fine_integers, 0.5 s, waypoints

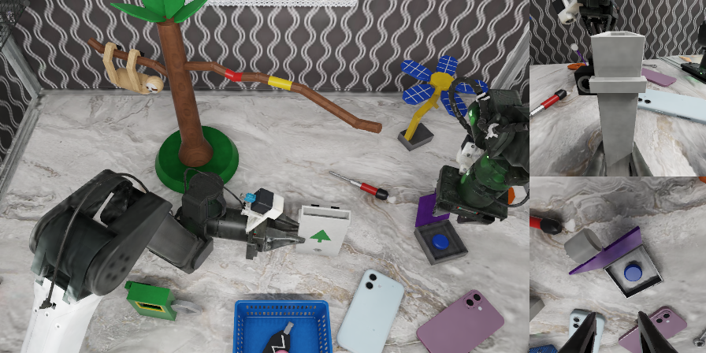R 342 -318 111, 10 3 -99, -31 -95 -6, 39. L 329 -62 59, -12 -99 -7, -99 12 -1, 20. Camera 0 4 714, 57 0 -82, 0 -100 1
34181,-31828,11114,-30582,4880,-1416,3899,32888,-6172,5867,11684,-13262,10934,1990

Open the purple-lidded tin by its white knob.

33416,-32872,8319,-28462,12381,-297,4004,32882,-6176,5875,11670,-13267,10941,12
